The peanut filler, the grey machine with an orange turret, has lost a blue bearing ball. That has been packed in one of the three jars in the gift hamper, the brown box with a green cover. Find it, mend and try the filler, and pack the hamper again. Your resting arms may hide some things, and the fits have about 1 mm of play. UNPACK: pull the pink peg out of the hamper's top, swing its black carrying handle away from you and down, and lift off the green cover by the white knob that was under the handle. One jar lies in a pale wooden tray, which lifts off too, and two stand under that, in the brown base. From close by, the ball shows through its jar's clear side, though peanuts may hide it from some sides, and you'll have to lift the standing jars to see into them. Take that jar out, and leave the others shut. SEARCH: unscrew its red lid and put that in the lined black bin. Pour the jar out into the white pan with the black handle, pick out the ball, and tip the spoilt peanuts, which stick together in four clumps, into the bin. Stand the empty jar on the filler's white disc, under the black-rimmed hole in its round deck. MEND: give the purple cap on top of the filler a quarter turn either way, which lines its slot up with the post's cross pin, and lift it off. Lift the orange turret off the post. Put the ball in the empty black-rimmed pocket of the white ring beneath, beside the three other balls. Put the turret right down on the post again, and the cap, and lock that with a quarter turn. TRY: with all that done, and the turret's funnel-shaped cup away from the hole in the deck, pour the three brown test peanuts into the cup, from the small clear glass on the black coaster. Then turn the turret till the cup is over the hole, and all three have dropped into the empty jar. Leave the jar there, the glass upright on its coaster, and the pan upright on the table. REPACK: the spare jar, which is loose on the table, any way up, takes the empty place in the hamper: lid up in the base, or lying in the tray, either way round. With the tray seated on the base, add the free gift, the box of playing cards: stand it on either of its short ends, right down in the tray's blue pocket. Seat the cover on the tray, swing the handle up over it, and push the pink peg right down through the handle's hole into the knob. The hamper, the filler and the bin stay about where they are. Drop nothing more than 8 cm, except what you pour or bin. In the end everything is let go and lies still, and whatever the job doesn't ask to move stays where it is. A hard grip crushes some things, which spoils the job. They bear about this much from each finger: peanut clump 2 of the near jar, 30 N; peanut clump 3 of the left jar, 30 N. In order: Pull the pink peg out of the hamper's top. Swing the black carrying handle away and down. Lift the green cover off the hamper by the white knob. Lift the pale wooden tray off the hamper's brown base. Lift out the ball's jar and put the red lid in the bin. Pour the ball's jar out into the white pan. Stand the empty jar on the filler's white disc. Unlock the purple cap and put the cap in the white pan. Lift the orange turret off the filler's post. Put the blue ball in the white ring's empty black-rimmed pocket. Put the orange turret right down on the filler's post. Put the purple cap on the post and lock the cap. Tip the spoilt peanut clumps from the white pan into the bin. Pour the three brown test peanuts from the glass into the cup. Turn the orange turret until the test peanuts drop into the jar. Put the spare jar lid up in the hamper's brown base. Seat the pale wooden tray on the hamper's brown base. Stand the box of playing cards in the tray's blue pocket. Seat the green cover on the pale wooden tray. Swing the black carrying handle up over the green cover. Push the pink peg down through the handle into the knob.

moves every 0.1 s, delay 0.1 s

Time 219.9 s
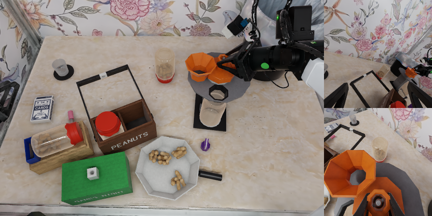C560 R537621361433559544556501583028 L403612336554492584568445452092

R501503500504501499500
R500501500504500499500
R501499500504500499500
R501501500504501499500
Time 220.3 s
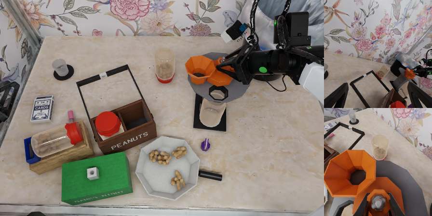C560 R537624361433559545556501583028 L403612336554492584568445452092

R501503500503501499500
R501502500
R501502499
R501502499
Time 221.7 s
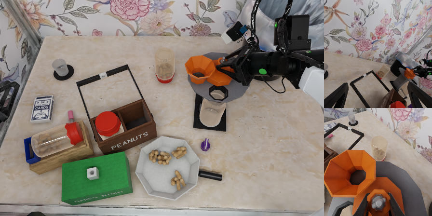C560 R536624361433557547556498583028 L403612336554492584568445452092

R501502499
R501502500
R501502499
hold
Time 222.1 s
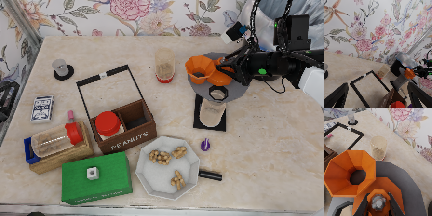C560 R537624361433558547556498583028 L403612336554492584568445452092

R500502499500499500514
R500502499500499500506
hold
R499496501
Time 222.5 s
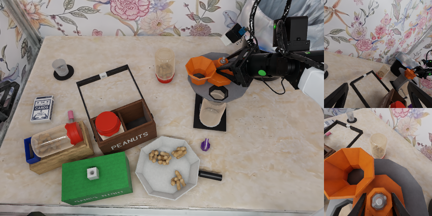C560 R537626361434559547557498582034 L403612336554492584568445452092

R499496501
R499496501
R499496501
R499496501
R499496501
R506491496
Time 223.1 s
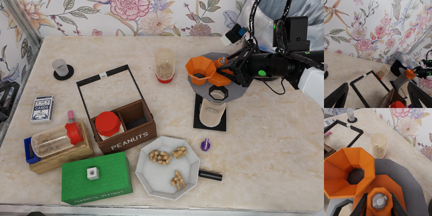C560 R537625361434559546556498583034 L403612336554492584568445452092

R513485492
R520479486
R526473481
R522473479
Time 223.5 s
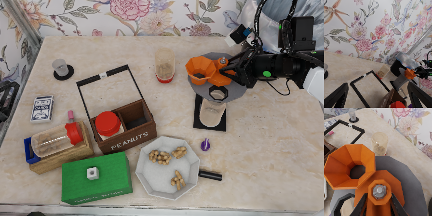C560 R541624358433559546556499583034 L403612336554492584568445452092

R517477479
R512487475501496500500
R511497470500495501500
R511508462499494501513
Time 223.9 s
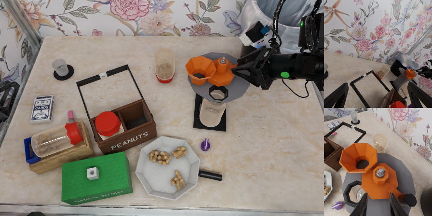C560 R546618353433557547555496583034 L403612336554492584568445452092

R509516454499493501513
R507515459499493501508
R504516461500493501500
R502519462501492502500
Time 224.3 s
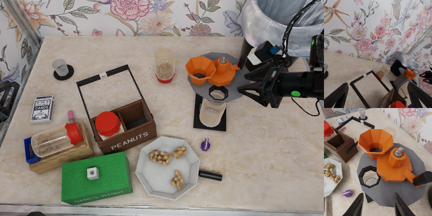C560 R549622341430557542550497587047 L403612336554492584568445452092

R501525458500492502500
R501517469500494502500
R497521476500493502500
R493527480501492502500
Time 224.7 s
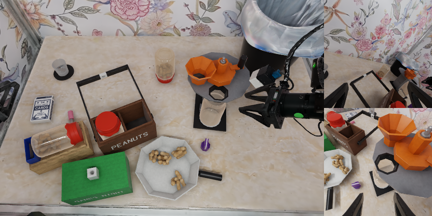C560 R549629331426556538544497590047 L403612336554492584568445452092

R491538477499491503500
R489540479500490503500
R486538483502490503500
R485539486502489503500
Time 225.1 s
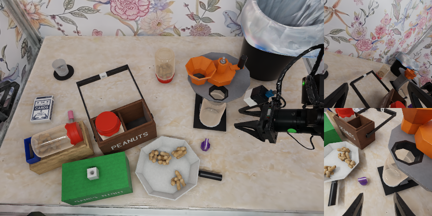C560 R547642324423555531537499593047 L403612336554492584568445452092

R487530489501492502500
R486527489502492502500
R486525489502493503500
R485528487501492503500
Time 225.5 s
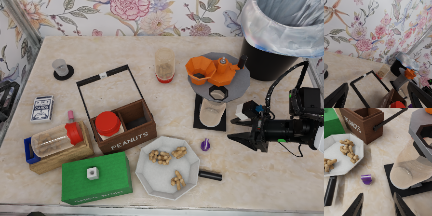C560 R543651321420554526529498596047 L403612336554492584568445452092

R487526488499493502500
R489520490500494502500
R492513492500496502500
R493512492499497502500
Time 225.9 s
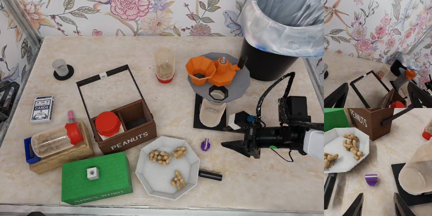C560 R540658319418553522524497597047 L403612336554492584568445452092

R492512492499497502500
R492512492498497502500
R492512491497497502500
R492512492497498502500
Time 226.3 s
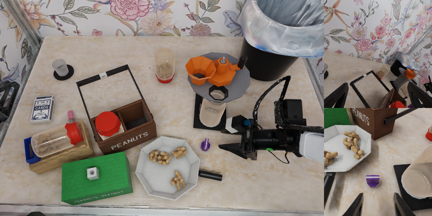C560 R539660319418553521522495597047 L403612336554492584568445452092

R492512491497498502500
R493511491496498502500
R495508492495499502500
R496506493495499502500
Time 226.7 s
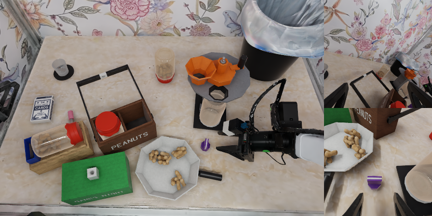C560 R537662318417552520520494598047 L403612336554492584568445452092

R497505492495500502500
R497505492495500501500
R497505491494500501500
R497505491494500501500
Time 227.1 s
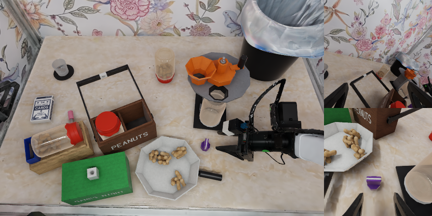C560 R537662318417552520520494598047 L403612336554492584568445452092

R498504492495500501500
R499503494496500501500
R499502497
R499501498
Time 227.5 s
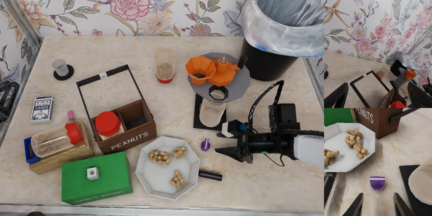C560 R537663317417552519520497598047 L403612336554492584568445452092

hold
hold
R497503500
R494506501
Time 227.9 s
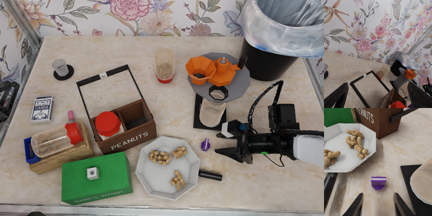C560 R536663316416552518520499598047 L403612336554492584568445452092

R488510503
R487511506
R488510509503501499500
R491508512504502499500
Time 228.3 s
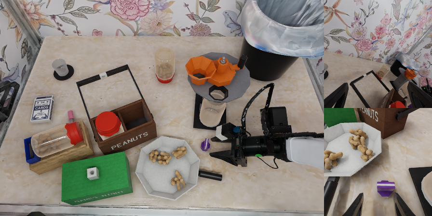C560 R532667315415551514518502598047 L403612336554492584568445452092

R493507513504503498500
R495507512504503498500
R496507511504503497500
R497507511504503497500
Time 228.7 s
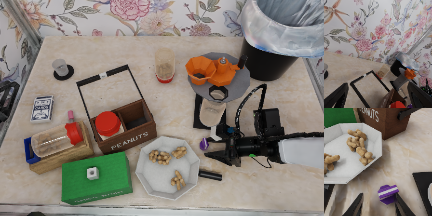C560 R529669316414550514517503598047 L403612336554492584568445452092

R497507511504503497500
R497507510504503497500
R499506509504503497500
R501506508503503496500
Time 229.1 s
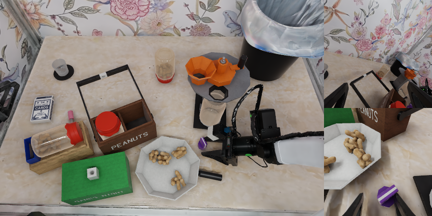C560 R527670317414549515517501598047 L403612336554492584568445452092

R503506507502503496500
R503506507502503496500
R504506507502503496495
R504506506502503496495
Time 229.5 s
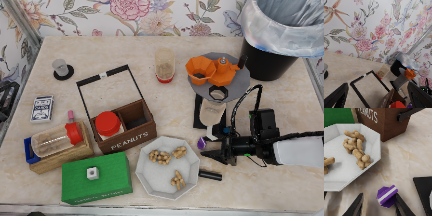C560 R527670317414549515518500598046 L403612336554492584568445452092

R504505505501503496490
R503505503500502497490
R502504502500501498490
R500500500500500500490
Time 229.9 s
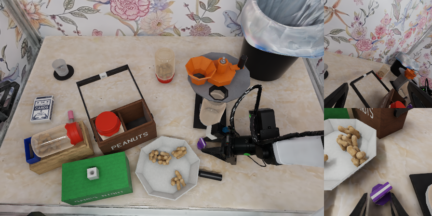C560 R528672318417552518520499598032 L403612336554492584568445452092

R499497500501499501490
R499496500501499501490
R499497500501499501490
R499497500501499501495
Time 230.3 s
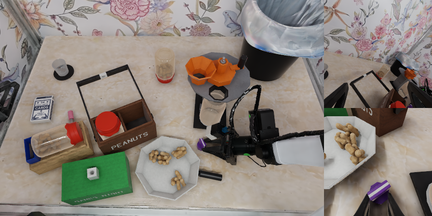C560 R528672318417553518520499598027 L403612336554492584568445452092

R499497500501499501495
R499497500501499501495
R499497500500499501505
R499497500
R499497500
